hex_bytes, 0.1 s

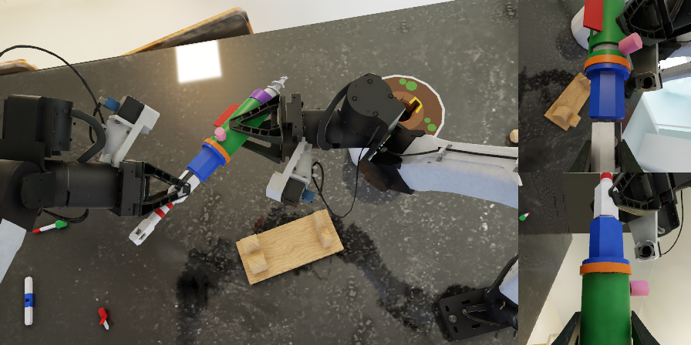R -77 565 301, -100 -7 -2, 7 -100 0, 40. L -157 556 213, 81 56 15, 57 -72 -39, 24. Camera 844, -8 92 38, 100 8 0

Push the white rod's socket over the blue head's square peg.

800800800800800800FFF7FE8027F6800800800FFF
